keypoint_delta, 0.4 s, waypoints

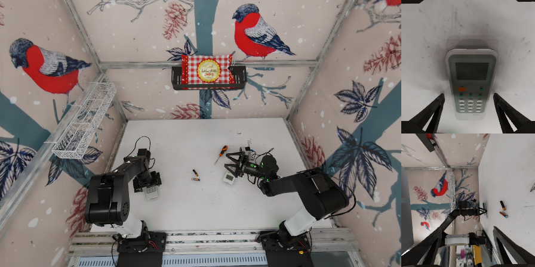R 125 714 426, -92 2 38, 1 100 -4, 86. L -264 858 357, 0 100 -1, 94 0 33, 83. Camera 875, 0 77 64, 100 0 0

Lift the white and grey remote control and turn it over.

R499496502501492497501502503 L500500500504500501496500498
